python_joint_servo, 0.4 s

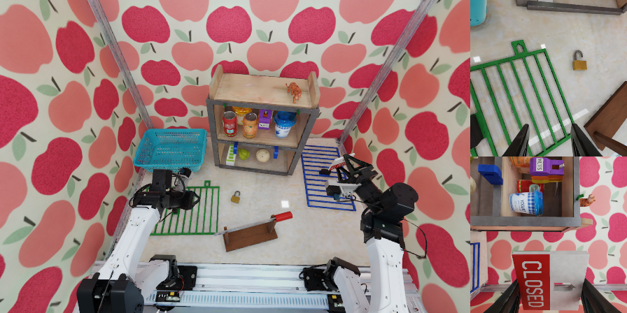R joints -20 45 40 6 -44 -91, 301 -301 342, 93 37 1, -2 2 100, 61. L joints -1 61 47 -46 25 8, 257 233 148, 44 -43 -79, -35 -89 29, 41. Camera -94 55 867, 62 1 -78, 2 -100 0
right.servo_j([-0.345, 0.785, 0.701, 0.111, -0.776, -1.580])
right.gripper.move(0.061)
left.servo_j([-0.009, 1.065, 0.827, -0.811, 0.441, 0.141])
left.gripper.move(0.041)

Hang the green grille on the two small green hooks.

right.servo_j([-0.420, 0.784, 0.693, 0.127, -0.668, -1.560])
right.gripper.move(0.020)
left.servo_j([0.059, 1.281, 0.986, -1.013, 0.224, 0.154])
